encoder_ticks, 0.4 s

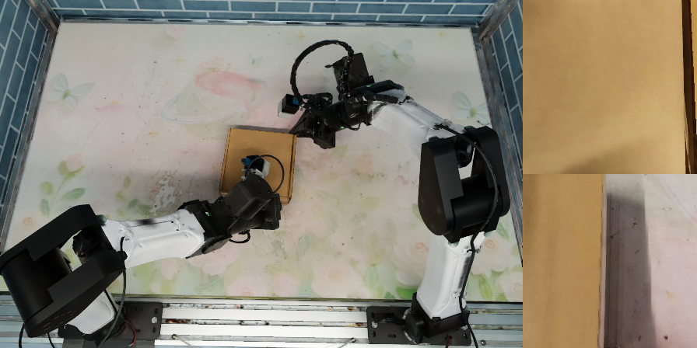R joints 18 122 85 -34 -39 -62, 405 -63 47, 4 68 -73, 100 -6 -1, 0. L joints -54 99 42 10 2 -53, 237 -24 24, 37 -56 -74, -10 -82 56, 0. Camera 0 9 839, 36 0 -93, 2 -100 0
2253,3438,3019,1658,1601,1340,0,1437,3176,2522,2159,2071,1445,0

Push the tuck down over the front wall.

2253,3439,3020,1652,1599,1340,0,1414,3179,2508,2200,1995,1406,0
